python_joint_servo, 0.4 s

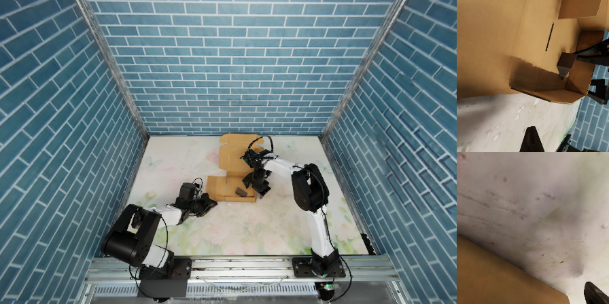R joints 31 128 98 -65 -7 74, 336 -81 19, -15 6 -99, -69 -72 6, 85. L joints -19 85 22 17 34 -57, 263 117 39, 35 -71 -61, 27 -55 79, 0. Camera -121 66 888, 64 -1 -77, -1 -100 1
right.servo_j([0.546, 2.229, 1.713, -1.140, -0.115, 1.299])
right.gripper.move(0.085)
left.servo_j([-0.331, 1.483, 0.387, 0.289, 0.588, -0.988])
left.gripper.move(0.000)

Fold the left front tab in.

right.servo_j([0.548, 2.239, 1.702, -1.154, -0.107, 1.303])
right.gripper.move(0.086)
left.servo_j([-0.341, 1.648, 0.532, 0.310, 0.561, -1.036])
